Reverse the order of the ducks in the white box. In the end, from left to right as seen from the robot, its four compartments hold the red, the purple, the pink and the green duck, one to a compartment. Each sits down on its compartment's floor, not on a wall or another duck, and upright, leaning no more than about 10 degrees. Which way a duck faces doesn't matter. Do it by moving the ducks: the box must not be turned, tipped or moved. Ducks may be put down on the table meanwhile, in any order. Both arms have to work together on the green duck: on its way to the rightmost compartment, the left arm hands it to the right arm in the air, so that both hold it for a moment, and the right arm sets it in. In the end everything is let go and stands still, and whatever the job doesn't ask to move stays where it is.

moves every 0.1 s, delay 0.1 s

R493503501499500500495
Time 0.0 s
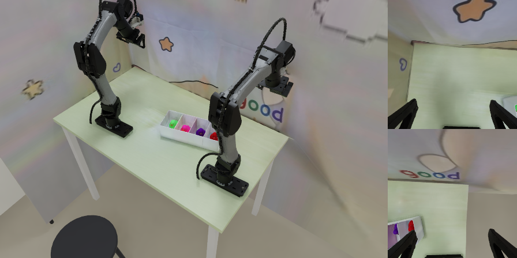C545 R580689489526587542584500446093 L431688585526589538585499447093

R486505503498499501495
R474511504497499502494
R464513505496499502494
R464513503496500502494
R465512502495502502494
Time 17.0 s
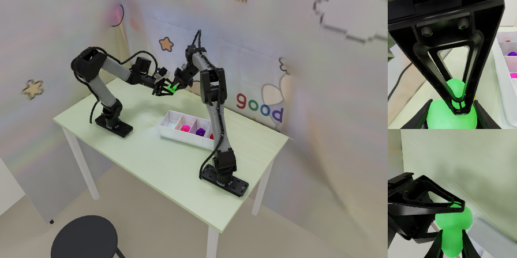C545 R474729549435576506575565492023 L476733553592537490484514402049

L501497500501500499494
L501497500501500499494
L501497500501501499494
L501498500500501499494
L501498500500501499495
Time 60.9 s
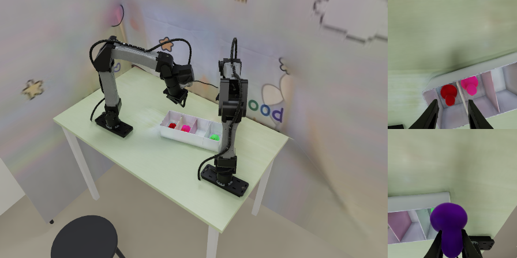C545 R540731502503600498592497460023 L485732522517598513580494440038

R532500515503496504500 L498507477496487518500
R524498513504497503500 L493508482497490515500
R513496512504496503500 L489508482496489516500
R507495510504496503500 L487506482496489517500
R507495510503497503500 L493505480496490517500
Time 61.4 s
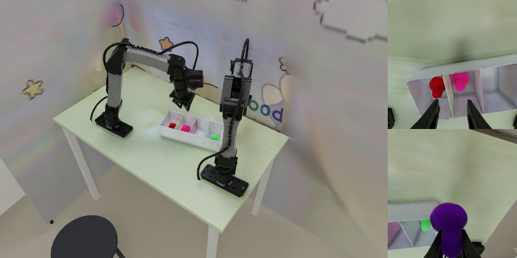C545 R551732505501600498593498462023 L492732514506599510588499452037

R507496509503498503500 L491507481496491517500
R504496508503499502500 L484507487498493516500
R500495506503499502500 L482506489498494515500
R498495506503499502500 L482505490499495514500
R498494506503500502500 L484505490499495514500
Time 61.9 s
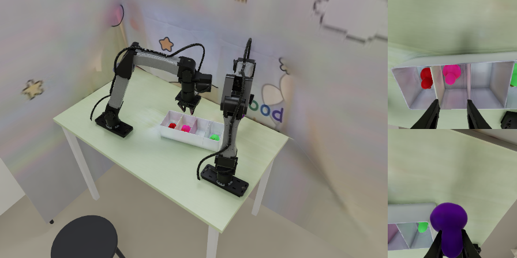C545 R553733505501600498593499463023 L495733509498600506591504458037

R498494506503500502500 L485505490499496513500
R498494506503500502500 L484506490499496514500
R498496505503500502500 L484505490499496514500
R498498502 L483505492499497513500
L481505495500498512500
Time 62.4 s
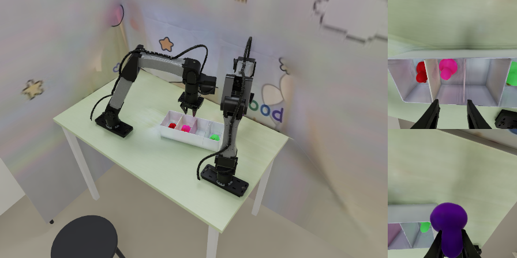C545 R552732507499600500593501463023 L497733506494600503592507462037

L480505497500499511500
L481504498501499510500
L482504498501499510500
L482504498501499510500
L484504499501500509500
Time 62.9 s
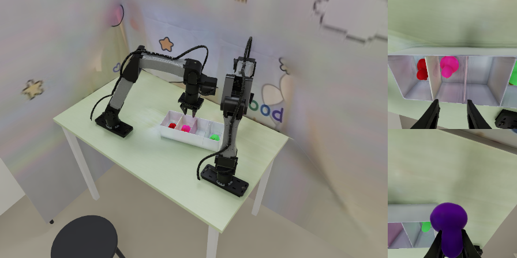C545 R552732507499600501593502463023 L495734506490599503592511463037

L488502499500500506500
L492501500500500504500
L495500500
L497500501
hold
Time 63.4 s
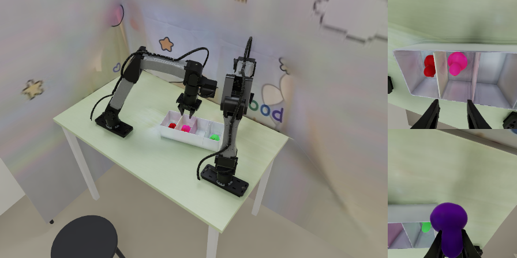C545 R552732507499600501593502463023 L492734505484599504592516463037

hold
hold
L500511501
L499522502
L498534502
L502536502500500497500
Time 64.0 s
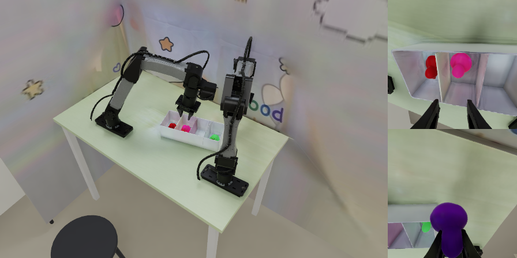C545 R552731507499600501593502463023 L489740506480598504591520463037

L507527502499500494500
L510522502499500493500
L510518501499500493500
L508519501499500494500
L507523501499500495500
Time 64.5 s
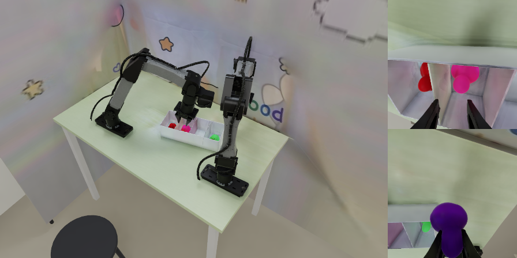C545 R552731507499600501593502463023 L488747506481598504591519463037

L506526501500500496495
L505529501500501498495
L504526502500501499495
L507515502500500497500
L506511502500500497500
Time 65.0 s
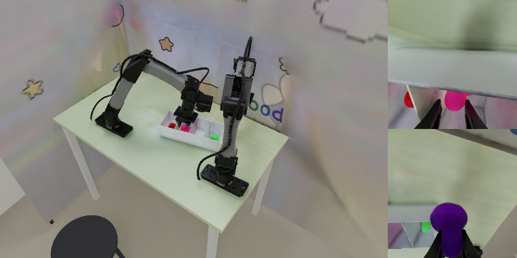C545 R552731507499600501593502463023 L488755506482598504591518463030

L504510502
L503508502
L503506502
L503505502
L503505502
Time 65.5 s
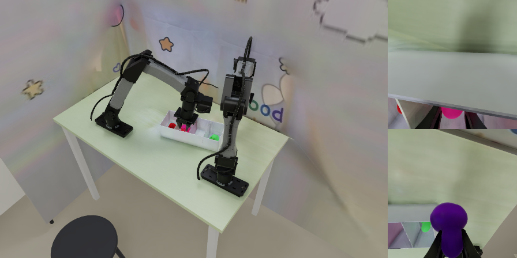C545 R552731507499600501593502463023 L488756506484599503592516463030

L502504502
L501503502
L501501502
hold
L500500502500500500495
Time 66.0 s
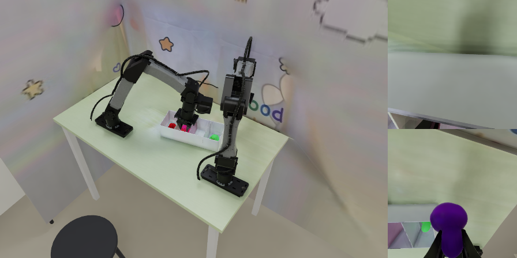C545 R552731507499600501593502463023 L489757506485599503592516463030

L500500502500500500495
L500500501500501500494
L500500501500501500494
L500500500500500500494
L500500500500500500494
